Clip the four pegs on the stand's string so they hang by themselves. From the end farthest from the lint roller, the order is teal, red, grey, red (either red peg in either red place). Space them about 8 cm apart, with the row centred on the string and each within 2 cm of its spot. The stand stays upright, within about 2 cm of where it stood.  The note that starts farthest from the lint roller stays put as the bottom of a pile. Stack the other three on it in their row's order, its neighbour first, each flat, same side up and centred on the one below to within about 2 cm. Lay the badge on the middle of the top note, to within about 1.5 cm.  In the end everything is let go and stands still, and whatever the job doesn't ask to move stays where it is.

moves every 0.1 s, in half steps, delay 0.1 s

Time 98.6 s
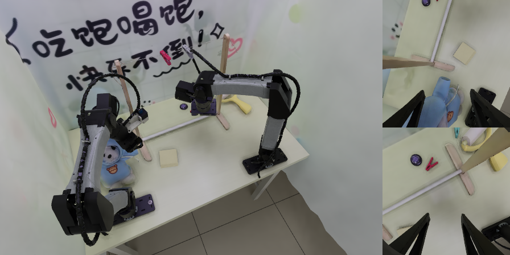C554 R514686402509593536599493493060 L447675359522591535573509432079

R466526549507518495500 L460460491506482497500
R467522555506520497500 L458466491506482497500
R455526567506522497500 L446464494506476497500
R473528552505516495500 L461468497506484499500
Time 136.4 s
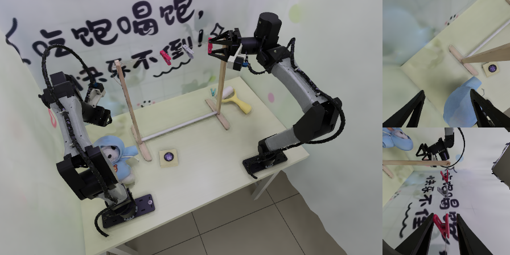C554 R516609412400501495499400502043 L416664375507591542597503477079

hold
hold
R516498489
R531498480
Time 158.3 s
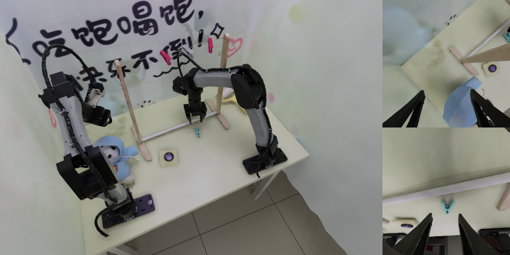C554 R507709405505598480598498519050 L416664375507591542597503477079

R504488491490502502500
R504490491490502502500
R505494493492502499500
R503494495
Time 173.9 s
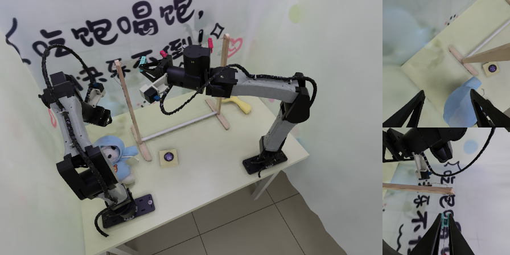C554 R462609384406503533497400501015 L416664375507591542597503477079

R492500514
R494498509
R497500505
hold
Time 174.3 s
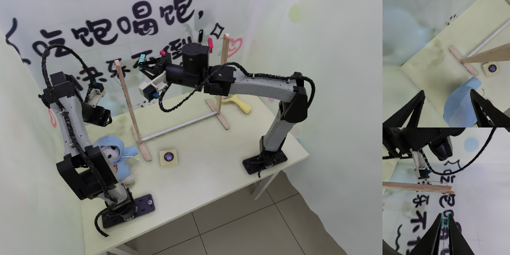C554 R461609386406503533497400501015 L416664375507591542597503477079

hold
hold
R498500500500498502529
R500500500500500502529
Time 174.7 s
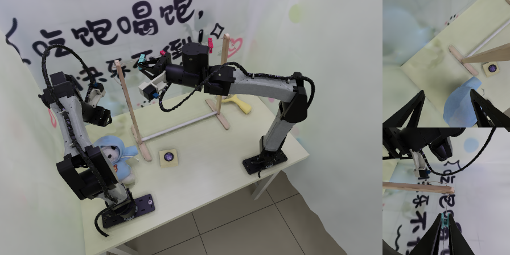C554 R461609386405503532497400501020 L416664375507591542597503477079

R500500500500500500519
hold
R500504500
R500504500
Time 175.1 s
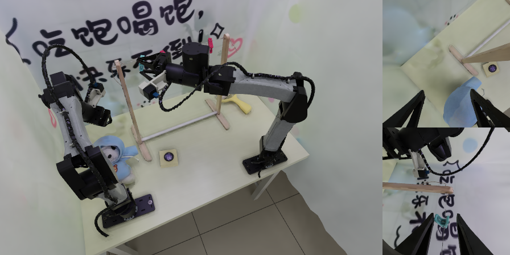C554 R461608386405502532498400501043 L416664375507591542597503477079

R500504500
R512504488
R526504477
R542500460
R557490447
R568472437
R572466436
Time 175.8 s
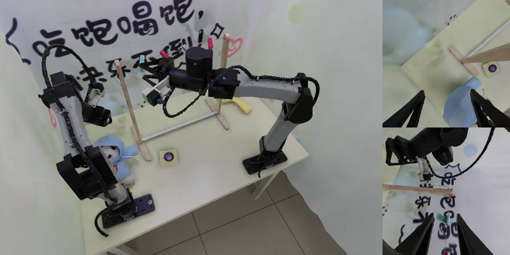C554 R465609380405503530497400501044 L416664375507591542597503477079

R559478455500506500500
R554492462501508496500
R551504468501508494500
R551508466501508492500
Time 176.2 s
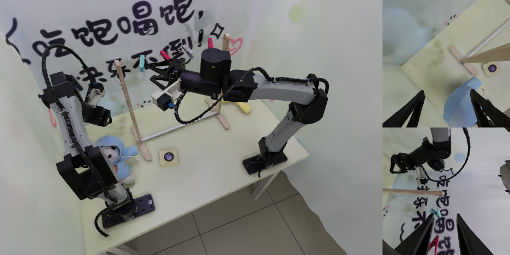C554 R473602371404499530501400501044 L416664375507591542597503477079

R546504473501506494500
R543500482501508496500
R536502487501508496500
R532504488501506494500
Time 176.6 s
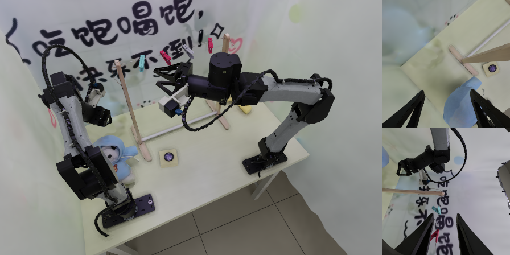C554 R478601365405500530500400501044 L416664375507591542597503477079

R529506491501506494500
R529504493501504496500
R531498492
R531494492
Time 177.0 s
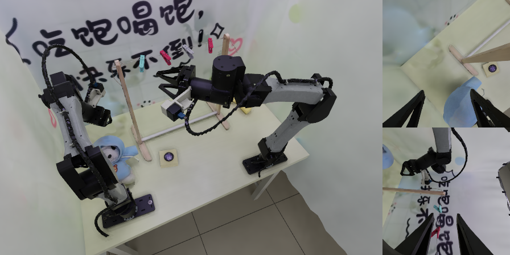C554 R480601363405502531499400500044 L416664375507591542597503477079

R529498493
R524502496
R518504499
R516506501
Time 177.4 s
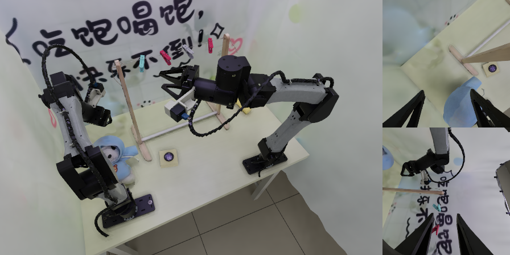C554 R482600361405501531499400500044 L416664375507591542597503477079

R516504501
R514504501
R514504499
R512504500
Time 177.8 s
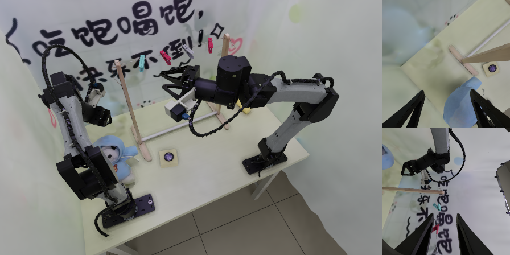C554 R482600361405501531499400500044 L416664375507591542597503477079

R508504501
R502506502
R500506500
hold
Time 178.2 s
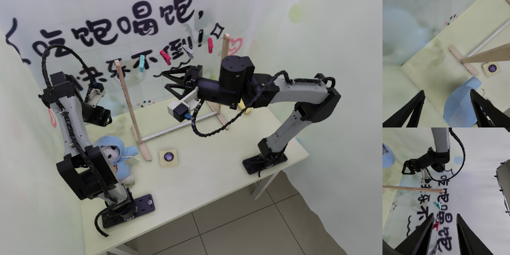C554 R484601362405502532498400500044 L416664375507591542597503477079

hold
hold
hold
hold
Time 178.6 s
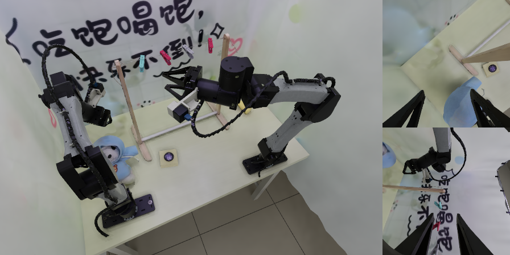C554 R484601362405502532498400500044 L416664375507591542597503477079

hold
hold
hold
hold
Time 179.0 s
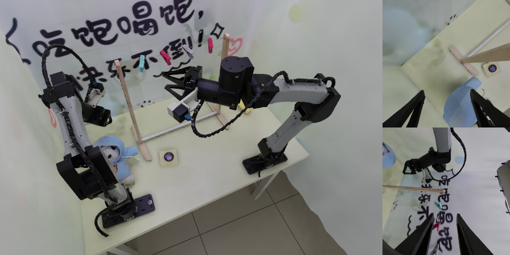C554 R484601361405502532498400500044 L416664375507591542597503477079

hold
hold
hold
hold
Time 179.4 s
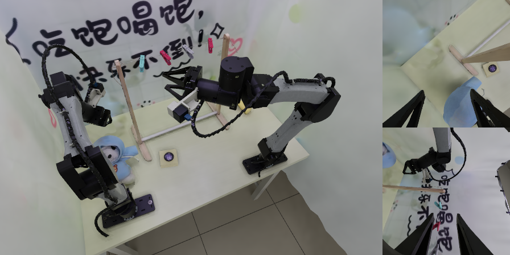C554 R484601361405502532498400500044 L416664375507591542597503477079

done
